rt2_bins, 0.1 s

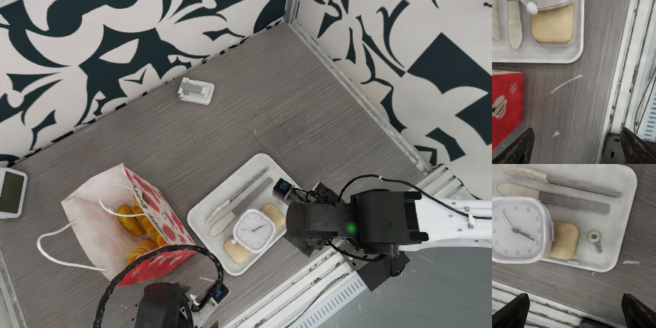R 154 -145 148, 30 11 -95, 34 -94 0, 91. L 120 144 133, 4 -33 -94, -99 -16 1, 86. Camera 157 0 756, 27 -17 -95, -55 -83 0

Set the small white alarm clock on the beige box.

1 128 128 128 128 128 128 0 128 128 128 128 128 128 14
